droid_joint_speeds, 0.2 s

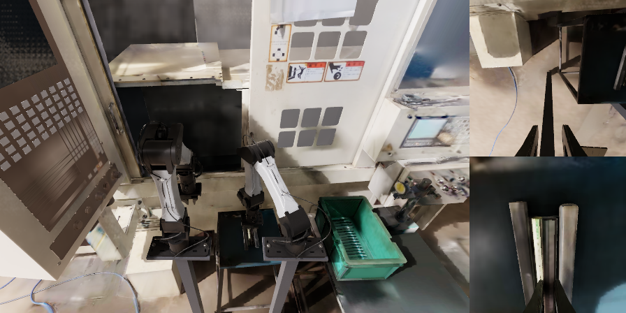R joints 29 150 48 16 3 26, 245 -71 -80, 9 -1 -100, 5 -100 1, 12. L joints 1 95 37 -30 0 -3, 232 199 127, 4 1 -100, 6 -100 0, 26. Camera -410 1 890, 78 1 -62, 1 -100 0

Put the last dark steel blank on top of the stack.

[0.03, 0.13, 0.08, 0.03, 0.01, 0.00, 1.00, 0.00, 0.00, 0.00, 0.00, 0.00, 0.00, 0.72]
